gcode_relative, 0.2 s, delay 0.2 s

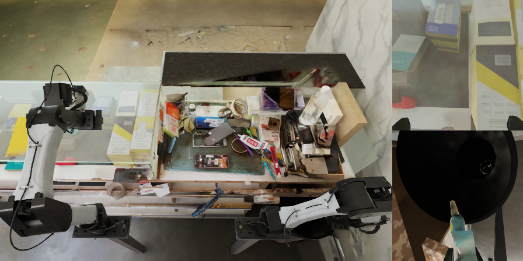R 75 -630 -76, 32 -2 -95, -95 1 -32, 17. L 316 348 279, 57 4 -82, 3 -100 -3, 92. Camera -173 -45 938, 56 0 -83, 1 -100 1

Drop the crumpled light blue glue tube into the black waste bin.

T1 G91 G1 X1.3 Y1.5 Z-5.9 A0.2 B0.0 C0.1 S1.9
T2 G91 G1 X0.0 Y0.0 Z0.0 A0.0 B0.0 C0.0 S92.2
